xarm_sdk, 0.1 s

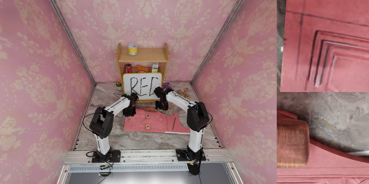R 342 -122 86, 3 1 -100, -12 -99 -2, 53. L 289 144 75, -4 2 -100, 10 -99 -3, 28. Camera -92 69 894, 62 0 -79, -1 -100 -1
right.set_servo_cartesian([341.6, -122.3, 86.4, -179.0, -1.7, -6.9])
right.set_gripper_position(491)
left.set_servo_cartesian([289.4, 144.1, 74.6, -178.3, 2.2, 5.8])
left.set_gripper_position(261)

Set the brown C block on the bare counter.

right.set_servo_cartesian([308.7, -54.9, 90.0, -178.5, -3.4, 12.1])
right.set_gripper_position(498)
left.set_servo_cartesian([319.7, 201.9, 67.2, -180.4, -1.0, -0.2])
left.set_gripper_position(111)
